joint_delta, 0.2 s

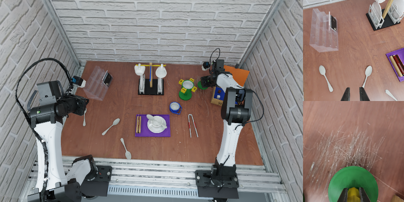R joints -3 130 101 -29 -9 -15, 561 -305 59, 52 13 -84, 26 -97 1, 17. L joints 18 55 69 -63 24 26, 250 312 289, 68 -20 -70, -29 -96 -1, 14. Camera -150 -5 932, 54 3 -84, 4 -100 -1

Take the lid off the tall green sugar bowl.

R501518483510500501494 L500500500500500500501
